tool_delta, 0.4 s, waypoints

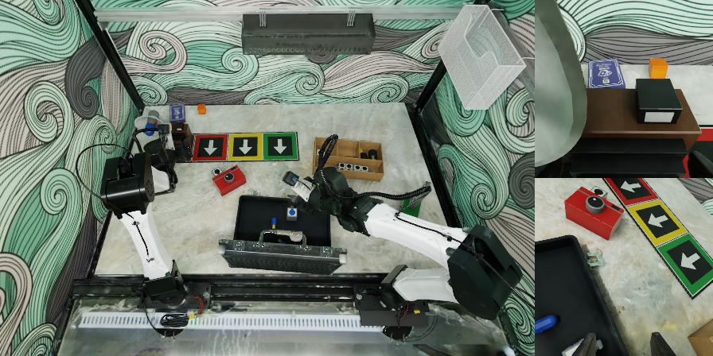R 70 752 413, -57 59 56, 51 -28 81, 37. L -352 829 670, -1 28 96, 100 1 1, 90. Camera 888, -1 85 52, 100 2 0

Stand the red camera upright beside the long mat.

R500500500500500500501 L499501495500499500501
